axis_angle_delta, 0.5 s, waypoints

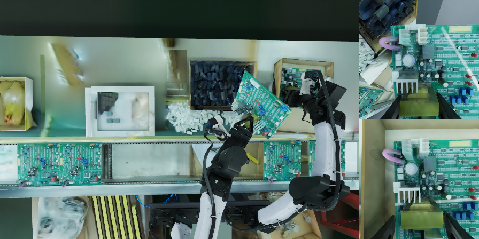R 541 -342 52, 44 -2 -90, -7 -100 -2, 63. L 417 -83 224, 69 -63 -37, 53 8 85, 43. Camera 444 189 896, -2 -5 -100, -1 -100 5

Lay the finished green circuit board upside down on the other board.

right position: -2.3 2.3 8.7; rotation: 0.28 -0.78 0.56 10.8; gripper: 5.9
left position: 0.0 0.0 0.0; rotation: -0.44 -0.90 0.03 0.1; gripper: 0.0
